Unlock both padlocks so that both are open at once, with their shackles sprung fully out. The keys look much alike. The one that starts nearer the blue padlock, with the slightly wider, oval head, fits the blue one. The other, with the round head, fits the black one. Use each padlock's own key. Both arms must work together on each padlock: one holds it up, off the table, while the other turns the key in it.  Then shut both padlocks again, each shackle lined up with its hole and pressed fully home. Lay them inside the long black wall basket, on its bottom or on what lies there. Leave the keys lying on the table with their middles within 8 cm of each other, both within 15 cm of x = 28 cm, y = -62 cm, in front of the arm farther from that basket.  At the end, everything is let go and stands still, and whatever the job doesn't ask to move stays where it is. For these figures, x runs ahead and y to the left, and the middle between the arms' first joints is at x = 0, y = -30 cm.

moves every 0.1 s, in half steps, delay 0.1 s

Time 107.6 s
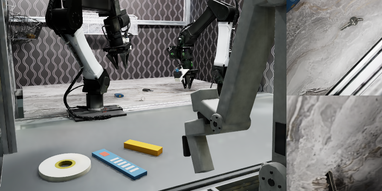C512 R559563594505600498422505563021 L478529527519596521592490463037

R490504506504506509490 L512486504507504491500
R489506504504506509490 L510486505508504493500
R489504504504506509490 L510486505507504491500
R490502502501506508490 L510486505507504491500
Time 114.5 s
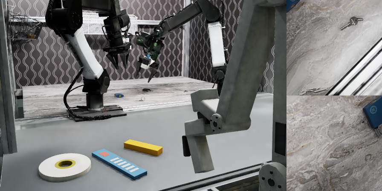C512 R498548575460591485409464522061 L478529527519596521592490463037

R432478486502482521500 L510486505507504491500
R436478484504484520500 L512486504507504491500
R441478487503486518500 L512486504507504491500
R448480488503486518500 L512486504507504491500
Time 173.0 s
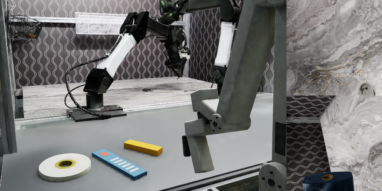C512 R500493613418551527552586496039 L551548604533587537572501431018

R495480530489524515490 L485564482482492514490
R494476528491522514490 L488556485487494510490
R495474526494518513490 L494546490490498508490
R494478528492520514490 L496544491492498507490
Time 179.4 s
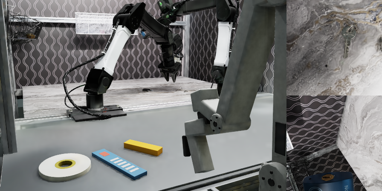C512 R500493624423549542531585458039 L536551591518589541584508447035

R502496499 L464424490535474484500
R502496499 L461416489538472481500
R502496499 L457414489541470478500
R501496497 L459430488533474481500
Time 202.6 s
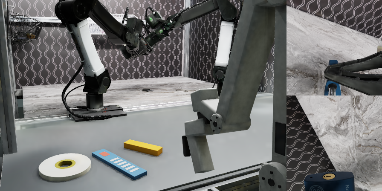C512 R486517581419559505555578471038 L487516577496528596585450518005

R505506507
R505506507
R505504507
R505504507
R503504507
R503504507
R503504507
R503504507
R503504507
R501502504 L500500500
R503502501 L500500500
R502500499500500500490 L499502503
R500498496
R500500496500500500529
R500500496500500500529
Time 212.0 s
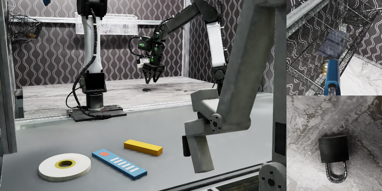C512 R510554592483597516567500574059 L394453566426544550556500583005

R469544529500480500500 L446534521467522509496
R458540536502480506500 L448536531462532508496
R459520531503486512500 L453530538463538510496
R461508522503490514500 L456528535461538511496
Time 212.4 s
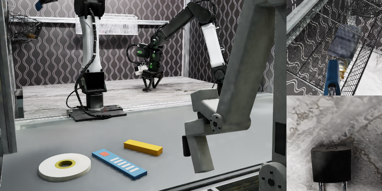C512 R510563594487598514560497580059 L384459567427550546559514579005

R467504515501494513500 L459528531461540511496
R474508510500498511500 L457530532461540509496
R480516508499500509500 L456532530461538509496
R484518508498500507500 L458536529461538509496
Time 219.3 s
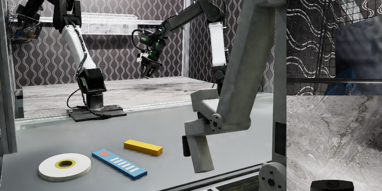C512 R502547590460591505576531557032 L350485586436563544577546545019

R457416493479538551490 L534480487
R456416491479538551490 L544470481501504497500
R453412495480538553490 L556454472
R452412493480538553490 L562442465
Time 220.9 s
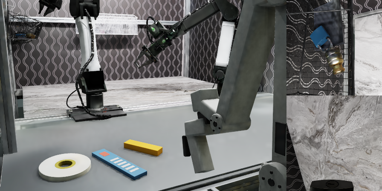C512 R492531583424564514564577495032 L383470572439564546579545542023

R469408503493524543490 L584522489517506489509
R474412504496520540490 L568504499519506493500
R476412505496522540490 L565502502524508491500
R476410505495524543490 L567512502525510488500
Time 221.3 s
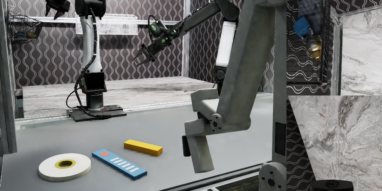C512 R490528582421559519557581486032 L393474569442565550581540542035

R474408504494524545490 L586530501525514482500
R476412505496520540490 L571516505522514485500
R482416509499516535490 L571512506526514485500
R485422510502510532490 L576518507528514483500
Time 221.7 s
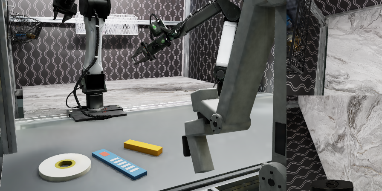C512 R488525581419554523549584479032 L403478567448564557585532542035

R487426510505508528490 L594534504527518481500
R488428507504504526490 L573518506524514484500
R488430507506504526490 L569514505524512484500
R489430504506504526490 L573518506526514483500
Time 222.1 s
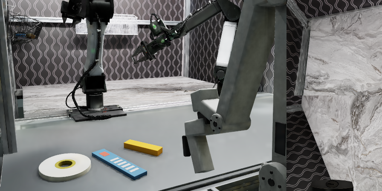C512 R488525582419552525547585477032 L414482566456562565589523539035

R489430504506504526490 L589534504524516480500
R489430504506502526490 L570522503521514483500
R489430504505502524490 L568516503523512482500
R489430504505502524490 L572520504525512482500
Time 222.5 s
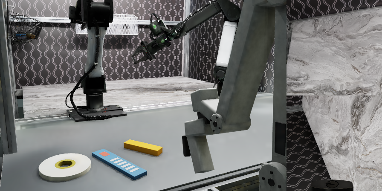C512 R488524582419552526547585477032 L425487565464558573593513535035

R489430504505502524490 L591534501524516480500
R489430504505502524490 L567522502519512484500
R489430504505502524490 L561518502521510483500
R487436505505502524490 L565522502523508482500
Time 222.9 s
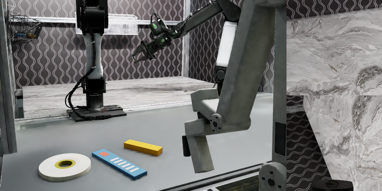C512 R488523582418551526546586477032 L436491564474554580596503529035

R487452505503502518490 L582534496524512480500
R491470504503502512490 L561522497519508484500
R493482503500502506490 L556516500521506483500
R494484502 L561520502523506482500
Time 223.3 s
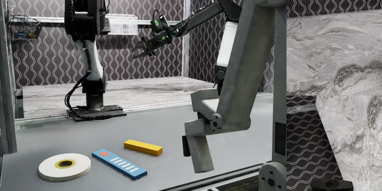C512 R487518582415545527540589478032 L448496562483549586597494522035

R494484502 L580534495522510480500
R494484502 L557522497518506485500
R494484502 L551516499521504483500
R494484500 L556516500522502480500
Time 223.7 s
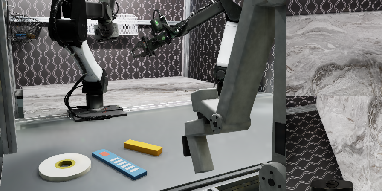C512 R487518583415545527539589478032 L459501561493543590598486515035

R494484502 L575532494524508480500
R494486500 L554520496519504482500
R494486500 L549516498521502481500
R494484500 L555514498524502480500
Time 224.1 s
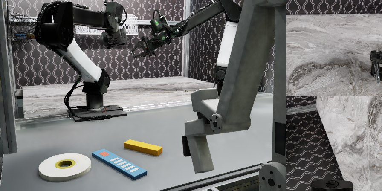C512 R487518583415545527539589477032 L470506560501536593597478508035

R494484500 L573528495524508480500
R494486502 L550518496517504483500
R494484500 L536506505519500482500
R494486500 L535502512519500482500
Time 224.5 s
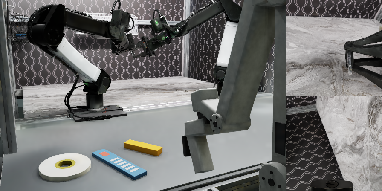C512 R487518583415545527539589477032 L479509559508527596596471501035

R494484500 L539520511514504486500
R494486500 L531518518509504490500
R494486500 L518506523510502492500
R494486500 L512502525508502493500
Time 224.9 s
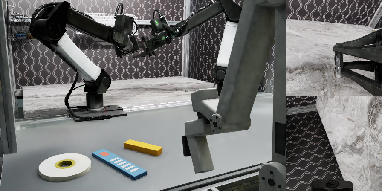C512 R487518583415545527539589477032 L484512561509522597594467499035

R494484500 L508504516505504496500
R494484500 L511508511503506497500
R494486502 L513508510501508497500
R494486502 L511510513502506499500
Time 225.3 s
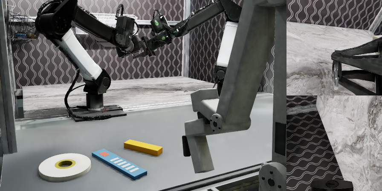C512 R487518582415544527539589477032 L484512565508520598594465500035

R494486502 L512514515500506500500
R494486502 L512508515502508499500
R494486502 L511504511502508499500
R494488502 L510502505502508499500
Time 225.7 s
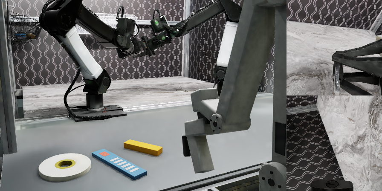C512 R487517583414544527539589478032 L484513568507521597594465501035

R496492501 L513500499503508501500
L512500497503508501500
L512502497501508502500
L510504498501508502500
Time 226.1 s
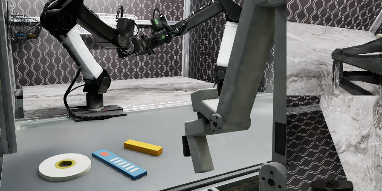C512 R486516583414543528537590478032 L485513568508521598593464500035

L510504498501508502500
L510504498501508502500
L510504498501506502500
L510504498501506502500
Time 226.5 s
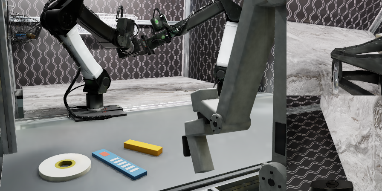C512 R486516583414542528537590478032 L485513568508521598593464500035

L510504498501506502500
L507502497501506502500
L509502496501506502500
L509502496501506502500
L507502497501506502500
L507502497501506502500
L509502496501506502500
L509502496501506502500
L509502496501506502500
L507502497501506502500
L507502497501506502500
L507502497501506502500
L507502497501506502500
L507502497
L506502498
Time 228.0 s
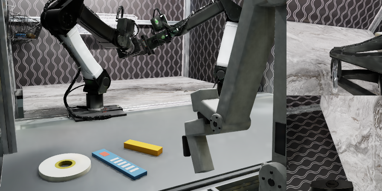C512 R486516583414542528537590478032 L485513568509521597594465499035

L506502498
L506502498
L503500507502506499500
L502498516504506499500
L501498523504508499500
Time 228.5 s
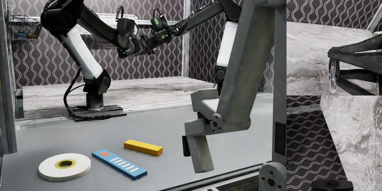C512 R486516583414542528537590478032 L485513569510521597593464498035

L505496524504510499500
L509492518504510499500
L512490515504508499500
L513490516504506499500
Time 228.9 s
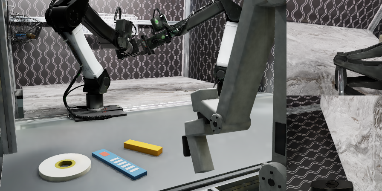C512 R486516583414542528537590478032 L484515572511521597593465497035

L510486515506504498500
L509484518506504498500
L509482518507504497500
L507482517506504498500
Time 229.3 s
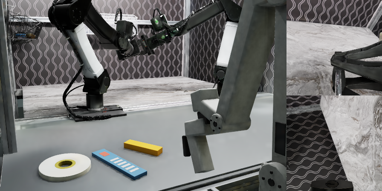C512 R486516583414542528537590478032 L485516574512522597594465496035

L507482512506504498500
L507480508506504498500
L507482506506502498500
L506484504506502498500
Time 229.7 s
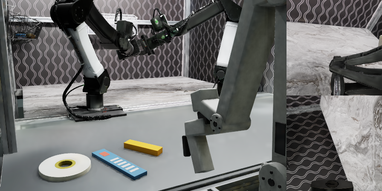C512 R486516583414543528537590478032 L485515575513521597593465496035

L506486504
L506486504
L505486502
L503488503
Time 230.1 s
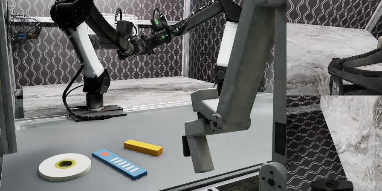C512 R486516583414543528537590478032 L485515575513521597593464495035

L503488503
L505488502
L505488502
L505488502
L503488503
L503488503
L505490502
L505490502
L503490503
L503490503
L505492502
L503490503
L503492503
L505490502
L503492503
L505492502
L505492502
L503492503502502499464
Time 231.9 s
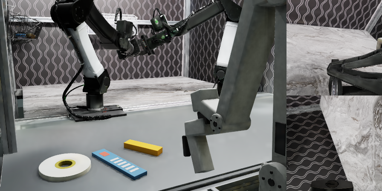C512 R486516583414543528537590478032 L485515575513520597593464495035

L503492503502502499464
L505492502502502499485
L501492502
L501492502
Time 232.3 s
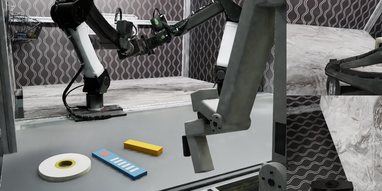C512 R486516583414542528537590478032 L486514575513520597593464494004

L501492502
L501492502
L501492502
L501492502
L501492502
L501492502
L501494502
R499500492500496500490 L501496504501502504497
R496498484499492503490 L500498506503502507497
R493496477499490503490 L501498508502502510497
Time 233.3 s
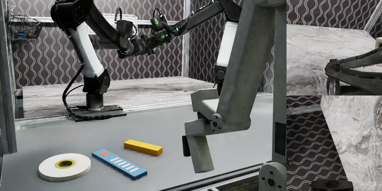C512 R486515583414542528537590478032 L486514576513520597593465494004

R492496469499486503490 L502500510503502512497
R489494461497484503490 L500502511503502514497
R486490454498480505490 L500502511503502514497
R486492454498480505490 L501502508502502510497
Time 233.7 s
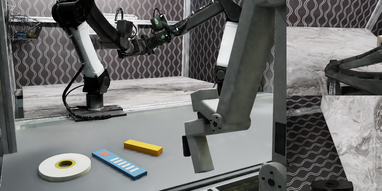C512 R486515584414542529537590478032 L486514577513520597595470493004

R486490452498480505490 L500502506501500502497
R485490450496478506490 L500502506500498496497
R484490448496478506490 L500502506499498492497
R483488446496476506490 L500502506500498489497
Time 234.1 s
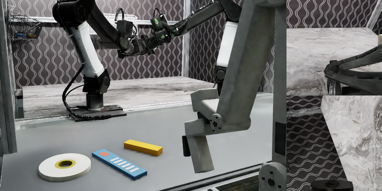C512 R486515584414542530537590478032 L486514577513520597596473493004

R484488444496476506490 L500502506499496486497
R484488442496474506490 L500504506498496484497
R482488438496474506490 L498504507498496484497
R482488436496474506490 L498504507498496484497
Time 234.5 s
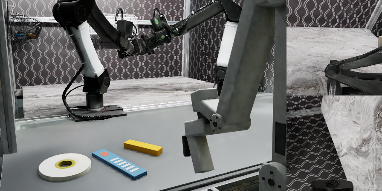C512 R486515584414542530537590478032 L486514577513520597595469493004

R481486434496472506490 L498504507498496484497
R480486433494472507490 L498504507498494484497
R479486431494470507490 L498506505498494484497
R479486431494470507490 L496504506498494484497
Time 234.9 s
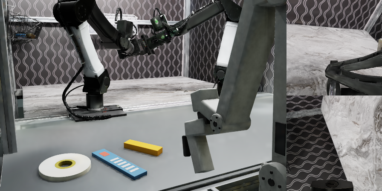C512 R486515584415542530537590478032 L486514577514520597593463494004

R479484429494470507490 L496506506498494484497
R479484429495468509490 L496506506498494484497
R480484433495470509490 L496504506500496494497
R481484434495470509490 L495504504500498500497
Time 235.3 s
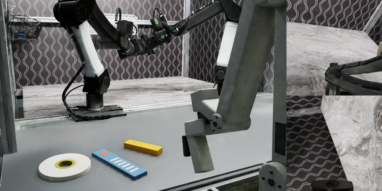C512 R486515583414542530537590478032 L486514578514520597591460496004

R481484434495470509490 L495504504500500506497
R481484434495470509490 L496504506503500512497
R480484433495470509490 L498504505502500510497
R480484433494470507490 L497504503500500506497
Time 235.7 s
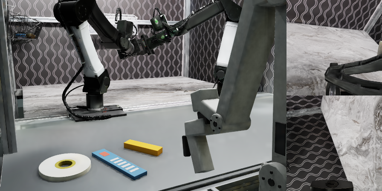C512 R486515583414542530537590478032 L486514578514520597592462495004

R480484433494470507490 L497504503
R480484433494470507490 L497504503
R481484434494470507490 L497504503
R480484433494470507490 L497504503
R480484433494470507490 L497504503
R480484433494470507490 L497504503
R483488445496474506490 L497504503
R487490456496478506490 L499502503501500502497
R491494467497482503490 L498500501
R494498474499486503490 L500500500502500499497
R495498476499488503490
R496500484498490501490 L500498500
R497500488498492501490
R500502494500494500490 L502498499503500497497
R501504497 L501496497
R502504499500496500490 L501496497
R503506501 L501496497
R503506501499498498490 L501496497
R503506503 L501496497
R503506503 L499496498
R503506501 L499496498
R503506501 L497496499
R503506501 L497496499
R503506501 L497496499
